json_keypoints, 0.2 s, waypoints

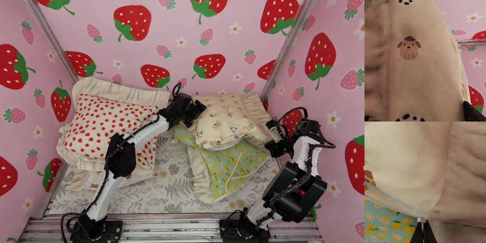R 306 -442 164, 52 25 -82, 42 -91 -1, 3. L 497 -141 177, 54 -64 -54, 17 -55 82, 93. Camera -123 -48 876, 63 0 -78, -1 -100 0
{"right": {"points": [243.3, -472.6, 262.4, 300.7, -431.8, 164.5, 310.6, -453.0, 164.3]}, "left": {"points": [432.8, -63.7, 242.6, 507.0, -172.1, 223.7, 487.6, -109.7, 130.9]}}

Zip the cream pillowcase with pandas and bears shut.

{"right": {"points": [242.2, -475.1, 262.3, 296.4, -427.4, 164.3, 313.1, -464.3, 163.9]}, "left": {"points": [432.2, -64.2, 245.4, 505.6, -173.0, 225.0, 485.9, -109.6, 132.7]}}
